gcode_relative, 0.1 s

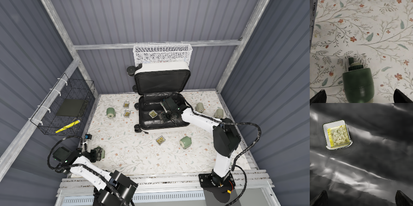R 390 -35 118, 50 22 -84, 40 -92 0, 86. L 161 411 123, 63 0 -78, -4 -100 -3, 86. Camera -124 49 873, 65 -1 -76, -4 -100 -2

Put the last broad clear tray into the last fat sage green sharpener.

T1 G91 G1 X1.7 Y4.3 Z-5.0 A0.3 B-0.8 C1.6 S86.3
T2 G91 G1 X-1.7 Y1.2 Z-0.2 A0.3 B0.9 C1.2 S86.4
